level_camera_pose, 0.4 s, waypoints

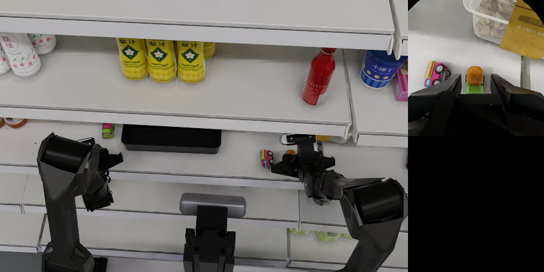R 237 1187 584, -9 74 67, 99 0 13, 37. L -305 1199 607, -29 53 80, -95 -7 -30, 44. Camera 1248, 0 88 48, 100 0 0
R559797396491574567599500513037 L424800402471553580405493470044

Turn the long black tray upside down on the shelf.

R559797396492574567599500513035 L433791402492560580401503487029
